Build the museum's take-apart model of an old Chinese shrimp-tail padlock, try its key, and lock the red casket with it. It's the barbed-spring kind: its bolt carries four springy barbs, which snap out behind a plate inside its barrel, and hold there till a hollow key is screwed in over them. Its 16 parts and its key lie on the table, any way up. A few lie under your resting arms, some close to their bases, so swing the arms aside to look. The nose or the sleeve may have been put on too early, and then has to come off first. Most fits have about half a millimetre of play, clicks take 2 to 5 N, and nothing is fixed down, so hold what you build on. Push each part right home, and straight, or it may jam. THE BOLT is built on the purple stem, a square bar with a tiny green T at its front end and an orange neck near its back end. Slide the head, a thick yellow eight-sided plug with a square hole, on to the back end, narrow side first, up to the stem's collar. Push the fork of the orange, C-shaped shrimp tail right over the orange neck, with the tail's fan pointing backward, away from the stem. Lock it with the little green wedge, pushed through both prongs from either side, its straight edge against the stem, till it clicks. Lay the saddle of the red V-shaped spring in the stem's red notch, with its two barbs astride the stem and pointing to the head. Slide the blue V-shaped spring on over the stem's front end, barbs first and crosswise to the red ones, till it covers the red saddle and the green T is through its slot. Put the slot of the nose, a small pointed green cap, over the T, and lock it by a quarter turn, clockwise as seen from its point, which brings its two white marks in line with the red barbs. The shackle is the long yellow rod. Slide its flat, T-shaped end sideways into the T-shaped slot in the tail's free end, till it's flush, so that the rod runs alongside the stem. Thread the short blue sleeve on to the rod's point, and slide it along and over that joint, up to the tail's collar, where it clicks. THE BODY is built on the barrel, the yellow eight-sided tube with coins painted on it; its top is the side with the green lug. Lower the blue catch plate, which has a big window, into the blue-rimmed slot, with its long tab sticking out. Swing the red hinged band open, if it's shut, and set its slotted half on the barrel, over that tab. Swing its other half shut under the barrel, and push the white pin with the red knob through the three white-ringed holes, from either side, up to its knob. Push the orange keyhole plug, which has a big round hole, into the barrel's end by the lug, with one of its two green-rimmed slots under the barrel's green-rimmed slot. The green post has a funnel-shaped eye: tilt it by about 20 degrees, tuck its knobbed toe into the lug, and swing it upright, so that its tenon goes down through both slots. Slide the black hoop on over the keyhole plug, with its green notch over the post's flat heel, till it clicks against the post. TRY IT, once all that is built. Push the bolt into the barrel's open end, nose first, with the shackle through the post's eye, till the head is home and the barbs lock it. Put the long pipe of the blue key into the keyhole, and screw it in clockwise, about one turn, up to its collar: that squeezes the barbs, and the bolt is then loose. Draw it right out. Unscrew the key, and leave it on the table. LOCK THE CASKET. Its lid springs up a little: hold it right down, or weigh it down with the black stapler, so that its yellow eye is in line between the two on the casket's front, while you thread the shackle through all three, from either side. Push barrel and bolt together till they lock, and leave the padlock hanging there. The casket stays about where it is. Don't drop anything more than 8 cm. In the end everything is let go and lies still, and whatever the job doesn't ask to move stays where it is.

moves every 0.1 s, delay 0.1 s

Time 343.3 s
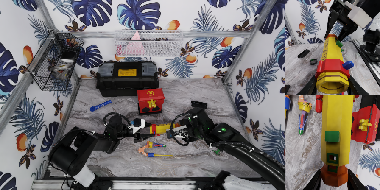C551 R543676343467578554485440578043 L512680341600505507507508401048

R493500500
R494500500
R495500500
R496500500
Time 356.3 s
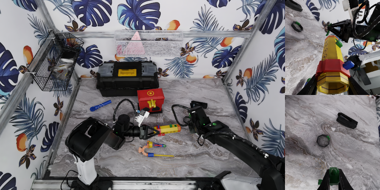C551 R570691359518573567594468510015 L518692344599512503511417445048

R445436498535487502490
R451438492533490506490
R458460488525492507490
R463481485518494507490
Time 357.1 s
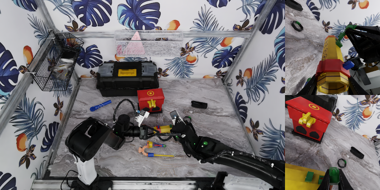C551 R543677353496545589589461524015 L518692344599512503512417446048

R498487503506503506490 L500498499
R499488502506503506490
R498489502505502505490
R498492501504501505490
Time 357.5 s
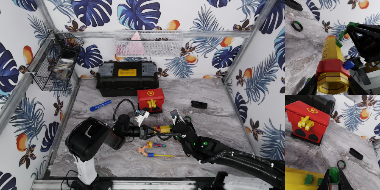C551 R543675353496542591590462522015 L518692344599512503512417446048

R499493501502501504490
R500496500
R500497500
hold
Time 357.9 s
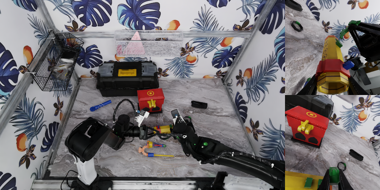C551 R543674354496540592591464520015 L518692344599512503511417445048

hold
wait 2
R499501500
R499503499499500501490
R500505499499500502490
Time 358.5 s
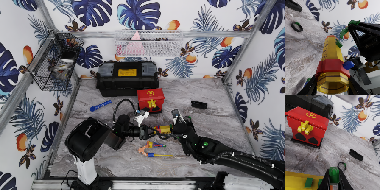C551 R543674354496540592592465519015 L518692344599512503511417445048

R500507499498500503490
R500508499498500503490
R499510499498499503490
R498509498498499502490
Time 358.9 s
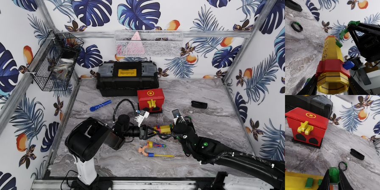C551 R543674354496540592593467519015 L518692344599512503511417445048

R497508498
R495507498
R494507498
R495507499
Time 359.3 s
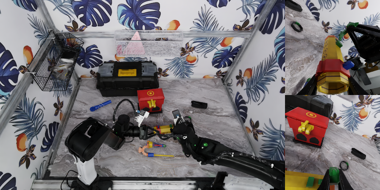C551 R543675353495540591593469519015 L518692344599512503511417445048

R497507500
R498506500
R498506500
R498506500
R498506500
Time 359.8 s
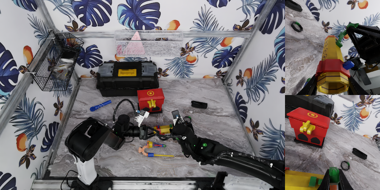C551 R542676353495540591593469519015 L518692344599512503511417445048

R499504499
R499503499
R500502499
hold
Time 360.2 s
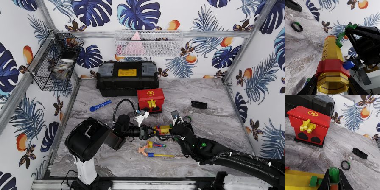C551 R542677353495541591593469520015 L518692344599512503511417445048

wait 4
R499500500
R498500500
R498500500
R497500500
R497500500
R496499500
R496499500
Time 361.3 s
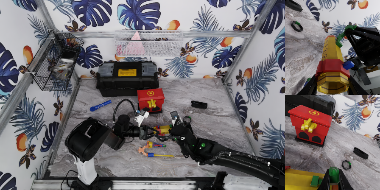C551 R541677353494541591593469520015 L518692344599512503511417445048

R496498500
R497498500
R498497501
R498497501
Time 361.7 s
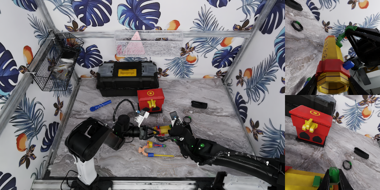C551 R540678352494541591593469520015 L518692344599512503512417446048

R498497501
R499497501
R499497501
R500497500
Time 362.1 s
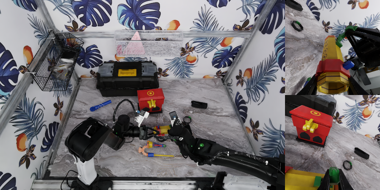C551 R540678353494541591593469520015 L518692344599512503512417446048

R500498500
R501498500
R501498501
R501499501
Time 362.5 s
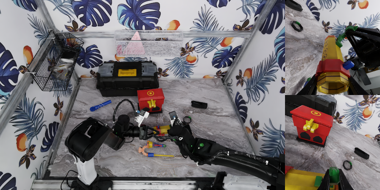C551 R540677352494542591593469520015 L518692344599512503511417445048

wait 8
R499499500
R498500500500501504490
R498501500499501507490
R497502499499501510490
R496503499498501511490
R495505498498501512490
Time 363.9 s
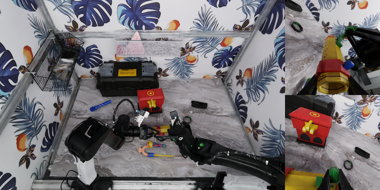C551 R540677353495541591594473518015 L518692344599512503511417445048

R496506498497500514490
R496507497497500515490
R496507497497499516490
R495506497497498516490
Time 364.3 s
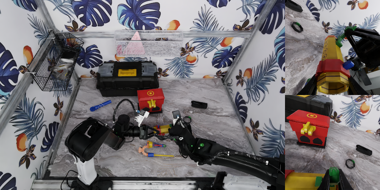C551 R540678353495541591597480514015 L518692344599512503512417445048

R495506497497498517490
R495505498497499519490
R495505498497500520490
R495505498497500520490
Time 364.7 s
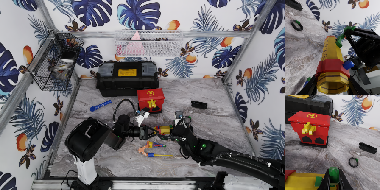C551 R541679352492542590598488515015 L518692344599512502512417446048

R495505498497500519490
R494504498497499516490
R493503498498499513490
R493503498498498511490
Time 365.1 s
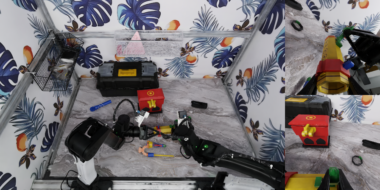C551 R542679352489543590599498512015 L518692344599512502512417446048

R493503498499498509490
R500500500500500500490
hold
hold
